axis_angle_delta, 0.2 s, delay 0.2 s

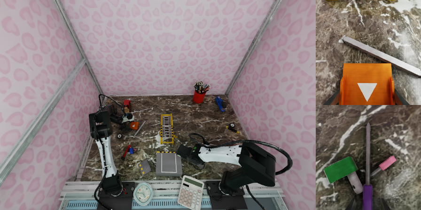R 167 -183 16, 34 -31 -89, -68 -73 0, 35. L 414 267 14, -3 -77 -63, -100 4 0, 65. Camera -122 59 876, 65 1 -76, -1 -100 -2

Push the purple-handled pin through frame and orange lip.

right position: 0.1 0.0 0.0; rotation: -0.01 -0.90 0.43 0.1; gripper: 0.0
left rotation: 0.96 -0.27 -0.01 0.1; gripper: 5.2
